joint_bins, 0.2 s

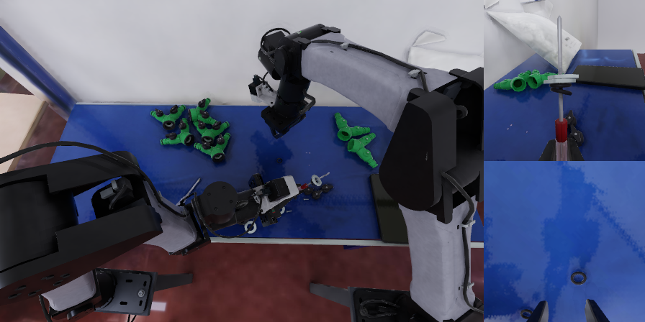R joints 31 134 117 -70 -2 -14, 392 -60 41, 0 5 -100, 71 -70 -4, 32. L joints -59 117 31 80 8 8, 218 -89 78, 38 -92 -13, -92 -37 -13, 10. Camera 58 0 549, 43 6 -90, 7 -100 -4

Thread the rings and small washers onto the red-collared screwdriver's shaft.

128 131 130 129 129 127 84 128 128 128 128 128 128 0
